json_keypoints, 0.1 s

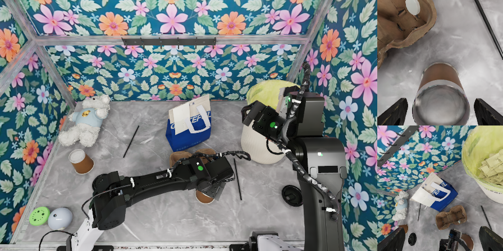R 293 -261 417, 81 23 -54, -13 -82 -55, 91. L 226 -136 93, 30 -18 -94, -50 -87 0, 84. Camera -113 -57 895, 62 -1 -78, -1 -100 0
{"right": {"points": [195.4, -289.1, 481.5, 299.7, -215.5, 447.6, 285.6, -306.7, 386.7]}, "left": {"points": [189.8, -114.6, 205.6, 199.9, -181.0, 93.2, 251.8, -90.4, 92.9]}}

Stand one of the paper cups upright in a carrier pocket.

{"right": {"points": [195.3, -289.1, 481.6, 299.7, -215.5, 447.8, 285.7, -306.7, 386.8]}, "left": {"points": [191.3, -116.0, 203.2, 200.9, -182.0, 90.6, 252.9, -91.4, 90.4]}}
